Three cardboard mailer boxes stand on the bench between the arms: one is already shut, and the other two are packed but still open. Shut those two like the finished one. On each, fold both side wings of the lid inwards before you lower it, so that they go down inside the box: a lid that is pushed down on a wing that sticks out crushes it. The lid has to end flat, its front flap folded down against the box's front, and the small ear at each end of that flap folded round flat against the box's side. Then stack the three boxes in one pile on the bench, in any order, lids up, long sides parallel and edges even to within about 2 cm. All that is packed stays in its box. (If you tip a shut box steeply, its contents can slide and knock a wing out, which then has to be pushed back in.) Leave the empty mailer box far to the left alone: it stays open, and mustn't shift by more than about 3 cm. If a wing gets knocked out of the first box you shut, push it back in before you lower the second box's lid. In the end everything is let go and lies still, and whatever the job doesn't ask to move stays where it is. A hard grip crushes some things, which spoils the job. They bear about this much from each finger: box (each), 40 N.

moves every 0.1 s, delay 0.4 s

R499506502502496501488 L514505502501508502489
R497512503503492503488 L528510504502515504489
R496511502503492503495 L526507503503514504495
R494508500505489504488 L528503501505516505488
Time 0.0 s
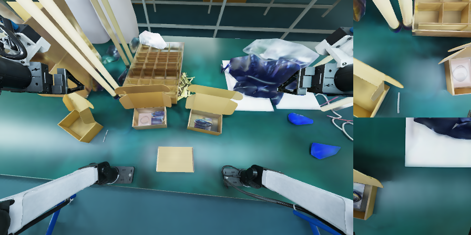C566 R592565304500590544600501497092 L414563305500589546600502496092

R493507502507487504488 L532503502507519506488
R493505500506489504495 L526502501506516505494
R491508501506488504489 L527503500505517506489
R491509503507486505489 L532504501506519506489
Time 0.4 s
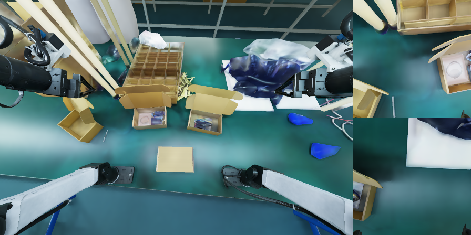C566 R592569305497590544600503502077 L421567307505589545599503484079

R492506501506489504494 L526502501506516505494
R491507502507488505488 L527503500506517506488
R491508503508486505488 L531503501507519506488
R492506501506488504495 L526502500506516505495
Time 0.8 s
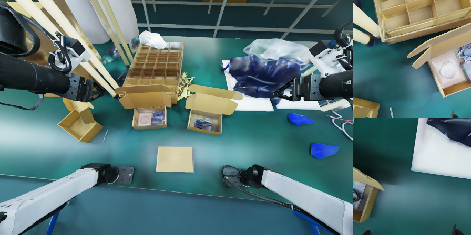C566 R592573306490588547599505512060 L431570308509588547594508467062

R491506501507487505488 L527503500505516505488
R491508504508486505488 L531504501506519506488
R492507502506489505495 L526502501505516505495
R490507503507488505489 L527505501505517506489
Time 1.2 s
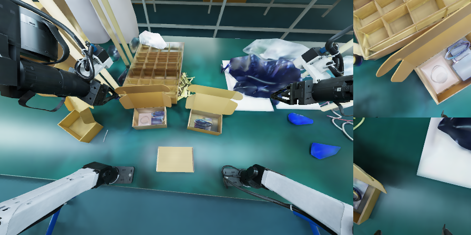C566 R591577307482586548597509522046 L442574308514587548585514449048

R491510504508487505489 L533508504505519506489
R492509503506489505494 L527508503503516505494
R492510503506488505488 L528510503503517506488
R492511505507487506488 L533509504505520506488
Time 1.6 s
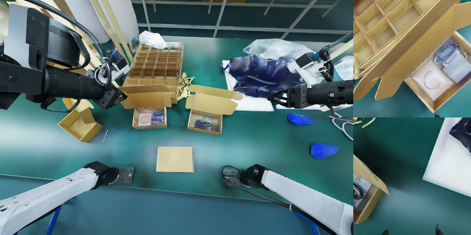C566 R590580308474583550594510532032 L451576308519585548574520436033

R493511504505489506494 L528507502504517505494
R492511504505488506493 L529510502503518506492
R492511505507486506493 L534510504505520506493
R493510504506489505500 L529508503504517505500
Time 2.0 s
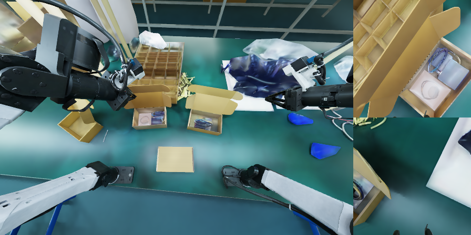C566 R588584309466579551590511542015 L461579309524585547561525425017

R493511504506488505496 L530510502504518506496
R493511505507487506500 L534509504505521506500
R494510504506489506500 L529507504504518505500
R493511504506489506500 L531507505504519505500
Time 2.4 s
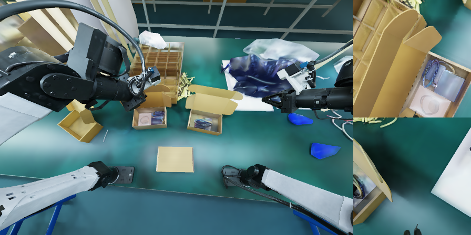C566 R587588310458576549585513552001 L471582310528585545544530416002

R493511505508488506500 L537503507506521504500
R494509504507490506500 L533498506506518502500
R493511503507489506500 L536498508506520502500
R493510504508488506500 L541497510507522501500
